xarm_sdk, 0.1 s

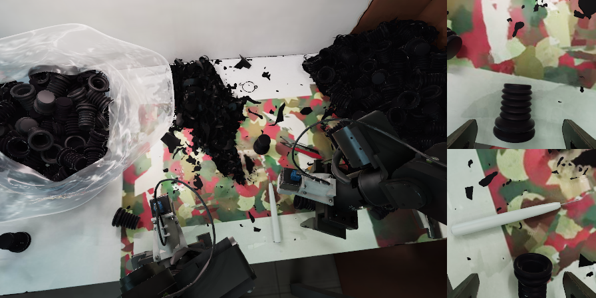R 232 -147 38, 4 36 -93, 96 -27 -6, 80. L 169 109 32, 38 8 -92, 20 -98 -1, 80. Camera 148 48 541, 39 -7 -92, -9 -100 4
right.set_servo_cartesian([232.1, -147.0, 38.1, -176.1, -20.9, 73.0])
right.set_gripper_position(735)
left.set_servo_cartesian([168.8, 109.0, 32.2, -179.6, -22.6, 11.2])
left.set_gripper_position(734)

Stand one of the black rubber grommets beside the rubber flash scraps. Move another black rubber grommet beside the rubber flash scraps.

right.set_servo_cartesian([245.2, -148.1, 39.2, -179.9, -8.4, 72.5])
right.set_gripper_position(742)
left.set_servo_cartesian([176.5, 116.8, 35.7, -180.0, -38.8, 13.4])
left.set_gripper_position(733)
